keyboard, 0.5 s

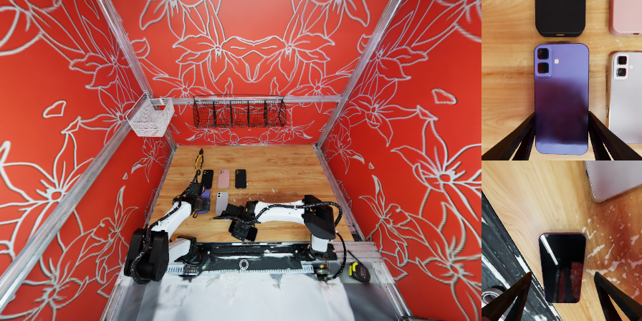R -7 829 251, -16 98 6, 37 0 93, 93. L -232 836 376, 0 92 38, 100 0 1, 71. Camera 867, -1 76 65, 100 1 0

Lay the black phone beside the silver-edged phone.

R> d1 f13 L> f8 s3 x13
